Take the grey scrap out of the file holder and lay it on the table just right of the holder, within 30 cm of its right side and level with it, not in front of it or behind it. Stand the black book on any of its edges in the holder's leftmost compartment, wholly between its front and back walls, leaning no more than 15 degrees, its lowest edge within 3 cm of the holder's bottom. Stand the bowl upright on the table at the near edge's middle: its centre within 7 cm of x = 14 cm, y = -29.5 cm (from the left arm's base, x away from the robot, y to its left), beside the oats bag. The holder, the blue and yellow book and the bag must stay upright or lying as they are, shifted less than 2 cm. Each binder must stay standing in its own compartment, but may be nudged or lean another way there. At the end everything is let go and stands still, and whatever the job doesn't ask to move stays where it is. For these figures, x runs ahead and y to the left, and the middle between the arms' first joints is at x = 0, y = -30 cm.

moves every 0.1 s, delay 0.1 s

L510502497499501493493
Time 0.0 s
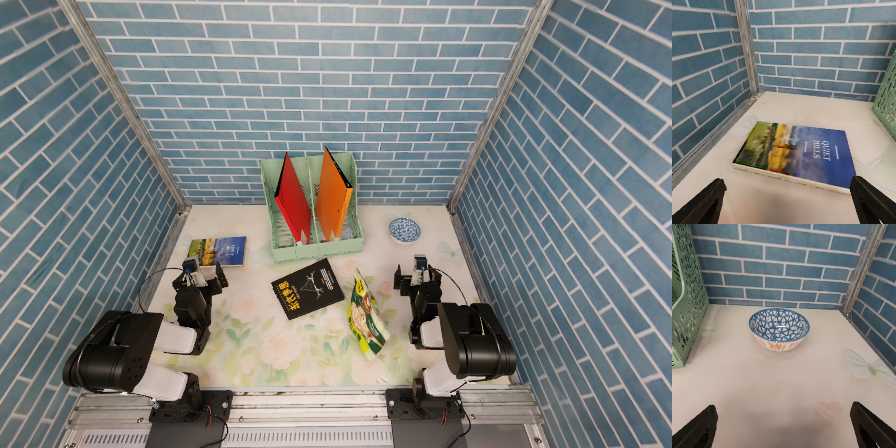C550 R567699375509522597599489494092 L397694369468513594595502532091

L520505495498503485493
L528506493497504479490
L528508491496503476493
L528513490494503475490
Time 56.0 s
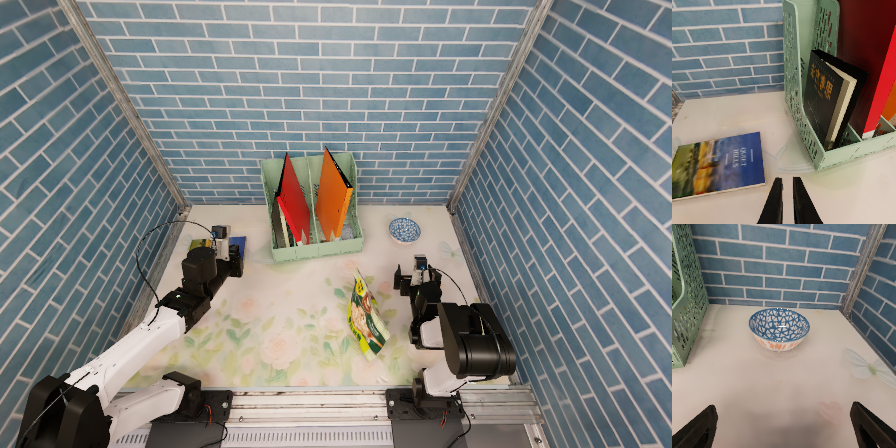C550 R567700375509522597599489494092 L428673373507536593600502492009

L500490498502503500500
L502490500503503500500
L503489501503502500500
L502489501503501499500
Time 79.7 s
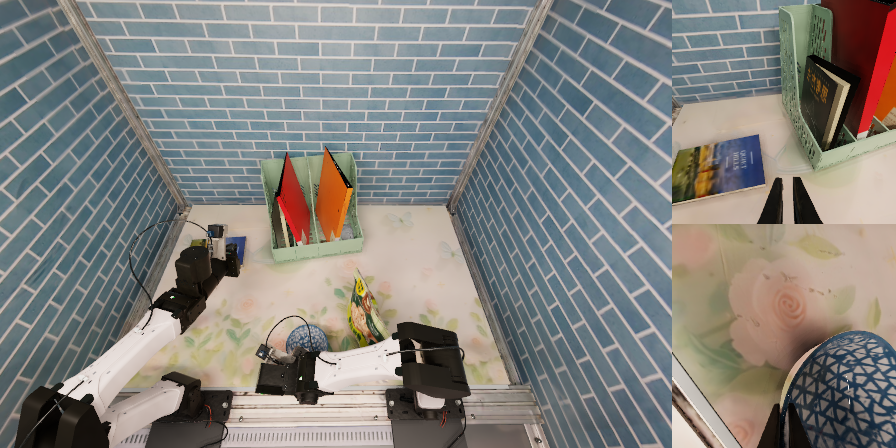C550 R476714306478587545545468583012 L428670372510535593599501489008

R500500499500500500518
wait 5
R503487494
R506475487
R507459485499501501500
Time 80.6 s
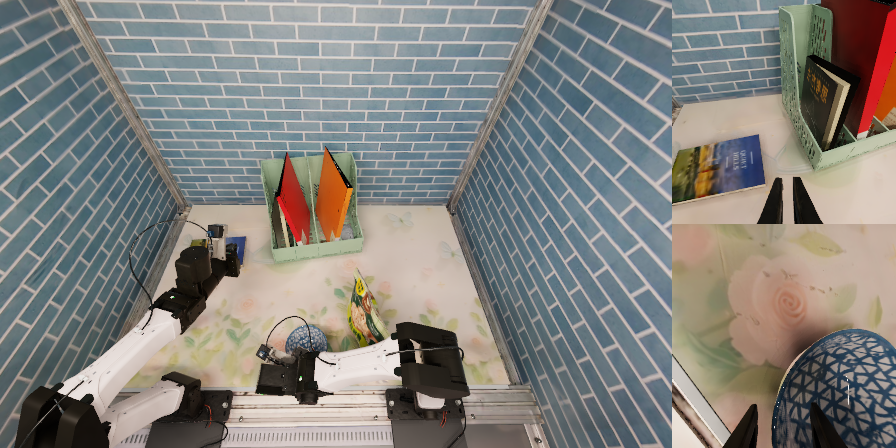C550 R476714305479587545544467583036 L428670372510535593599501489008

R505444486499502503500
R504431496498506505500
R506427503497508504500
R513429510496511504500
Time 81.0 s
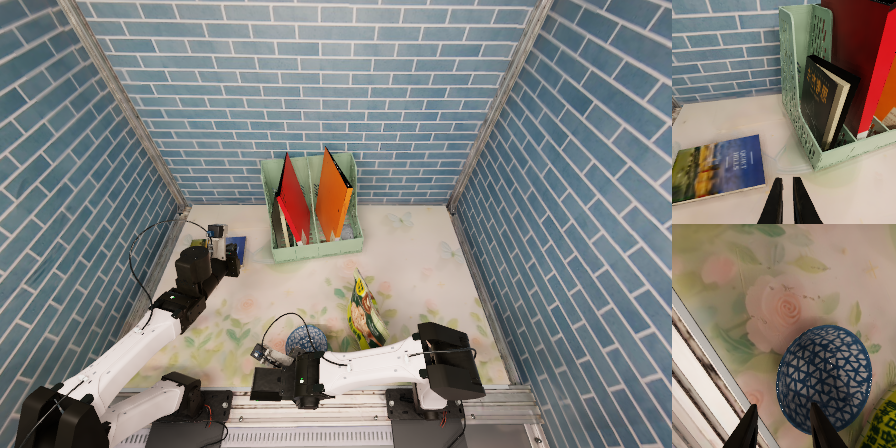C550 R475699301476586544547471583036 L428670372510535593599501489008

R519434515495514504500
R527440521494517506500
R530444522493519508500
R531446523492520510506
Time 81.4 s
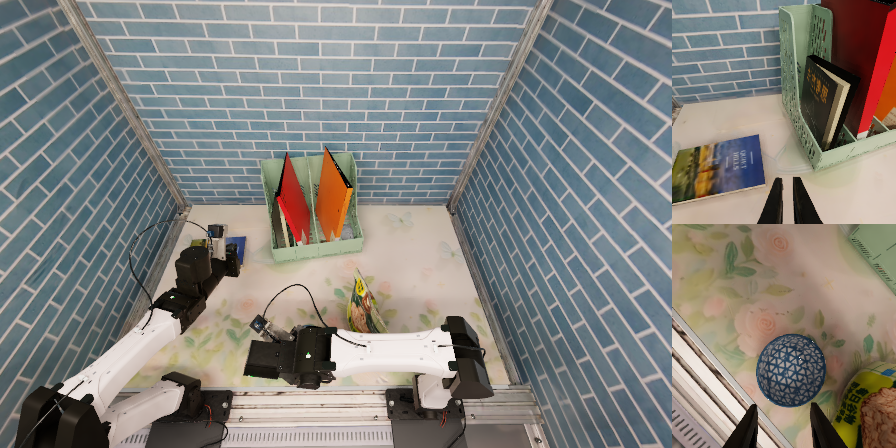C550 R477679307476586545560477576036 L428670372510535593599501489008

R530447523492521511506
R530451524491521513506
R531455523491521513500
R533462524491521513500
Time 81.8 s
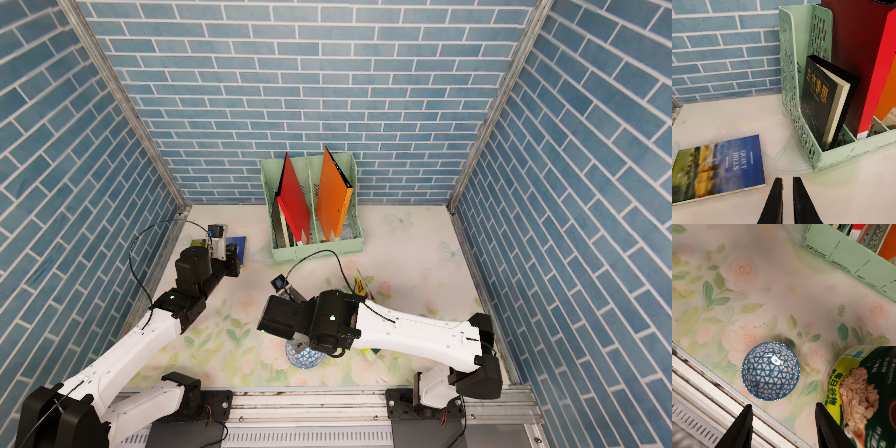C550 R485663318477586546578489561043 L428670372510535593599501489008

R533466524492521514500
R533473524492520514500
R533477523492520514500
R523482514494514512500
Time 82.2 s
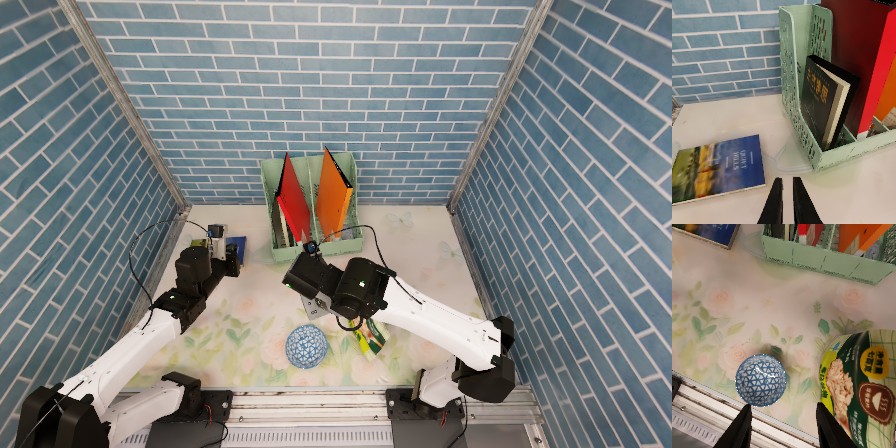C550 R495655329478586546592502540044 L428670372510535593599501489008

R521485514495513512500
R523487517495514513500
R520488515496512512500
R522489517497513513505
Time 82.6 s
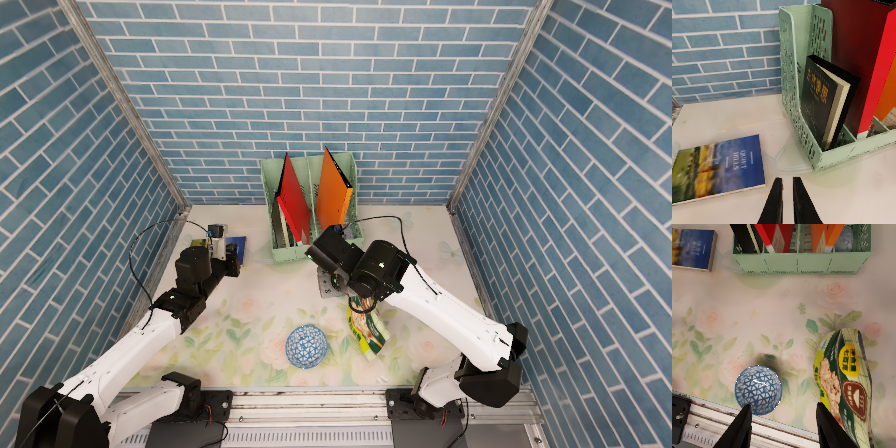C550 R503653336480586546597511522044 L428670372510535593599501489008

R520490519497513514505
R517492517497511513500
R518493520497513513500
R518493521497513514500
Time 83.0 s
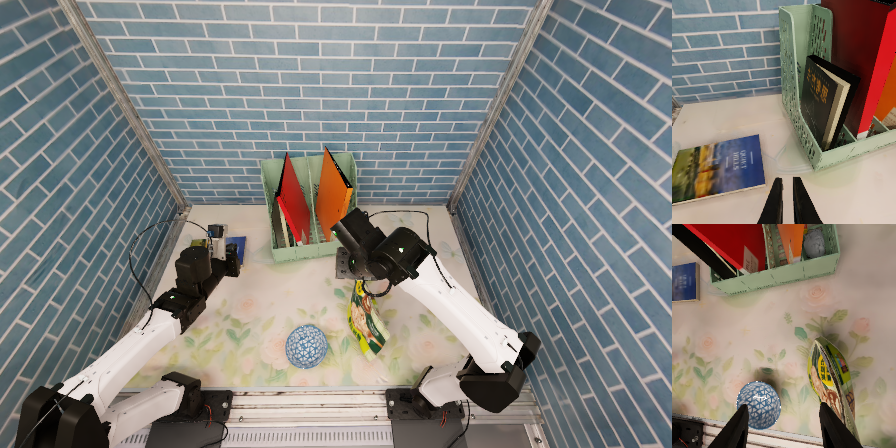C550 R511652344480586547598520506049 L428670372510535593599501489008

R515493517498511513500
R517493520498512513500
R517493522498513514500
R514493519498511512500
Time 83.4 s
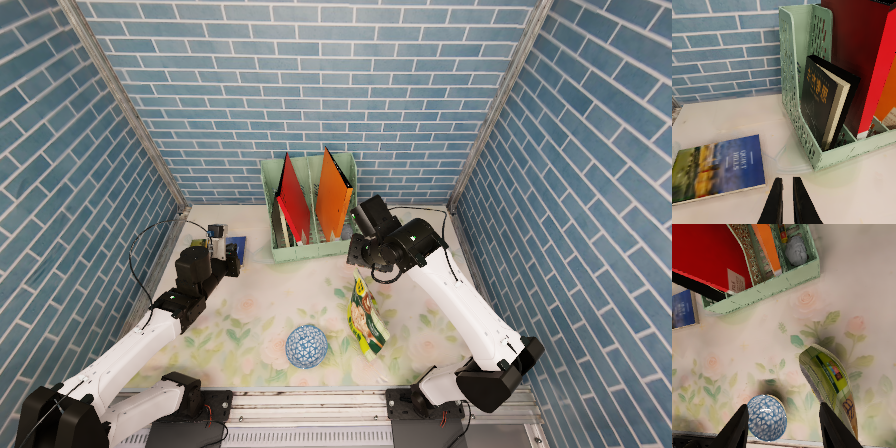C550 R519652351480586547595528489049 L428670372510535593599501489008

R514494523498513513500
R513494527498513513500
R510492525499511513500
R511493529500513513506
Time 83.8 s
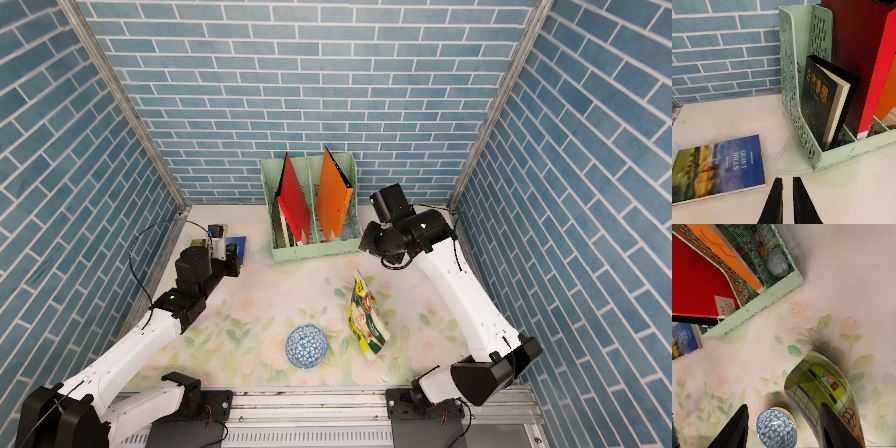C550 R527653359481587546590534471049 L428670372510535593599501489008

R510494531500513514506
R506494527501511512500
R507497532500513512500
R506499534500514513500
